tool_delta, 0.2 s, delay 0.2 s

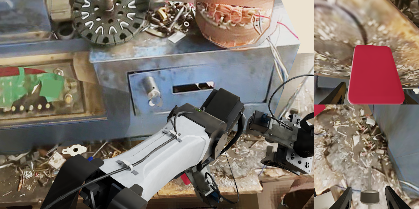R 199 687 365, -51 82 27, 32 -12 94, 52. L -1 686 360, -26 89 38, -83 0 -56, 66. Camera 712, -5 81 58, 100 6 0

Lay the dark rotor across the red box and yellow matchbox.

R498501500500498503487 L500500500500500500522
